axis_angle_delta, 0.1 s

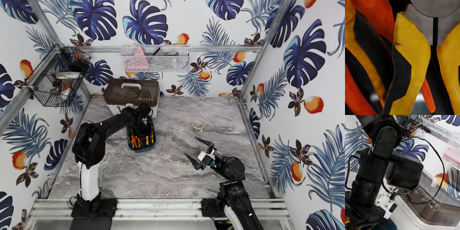R 195 -149 259, 57 81 15, 66 -56 50, 80. L 370 88 51, 7 -16 -98, 12 -98 17, 27. Camera -119 -64 882, 62 0 -79, 0 -100 0

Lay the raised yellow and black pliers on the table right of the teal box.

right position: 0.0 0.0 0.0; rotation: 0.25 0.91 -0.33 0.1; gripper: 7.9
left position: 0.0 0.1 -1.3; rotation: 0.76 0.63 0.15 1.2; gripper: 2.7
